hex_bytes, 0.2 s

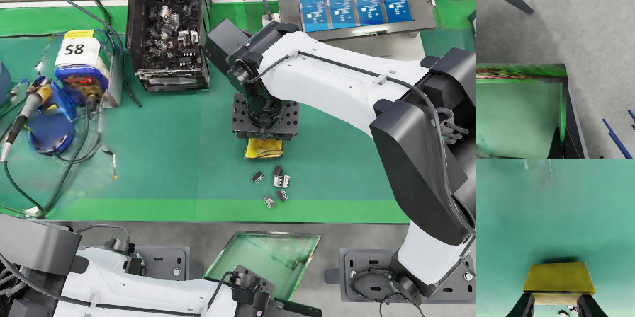R 8 674 239, -1 100 -4, 100 0 -8, 42. L -36 713 -42, -3 100 1, -50 -1 -87, 3. Camera 712, -6 96 28, 100 6 0

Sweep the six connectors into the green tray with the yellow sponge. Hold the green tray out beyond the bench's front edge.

8007FA80380080F80C9B07EF7FF8277F17FD809FFF
